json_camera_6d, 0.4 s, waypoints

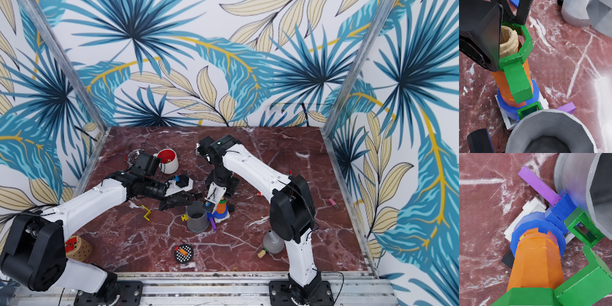R -27 151 823, -6 68 73, -91 -34 25, 47. L -136 160 793, 81 36 46, 1 78 -62, 23. Camera 883, 1 -62 -78
{"right": {"position": [-0.027, 0.151, 0.823], "rotation": [-0.418, 0.650, -0.635, -0.907, -0.343, 0.246], "gripper": 0.047}, "left": {"position": [-0.136, 0.160, 0.793], "rotation": [0.580, -0.509, -0.635, 0.005, 0.783, -0.622], "gripper": 0.023}}

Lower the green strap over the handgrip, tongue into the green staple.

{"right": {"position": [-0.029, 0.153, 0.826], "rotation": [-0.414, 0.658, -0.629, -0.907, -0.352, 0.229], "gripper": 0.034}, "left": {"position": [-0.136, 0.160, 0.793], "rotation": [0.580, -0.510, -0.635, 0.005, 0.782, -0.624], "gripper": 0.023}}
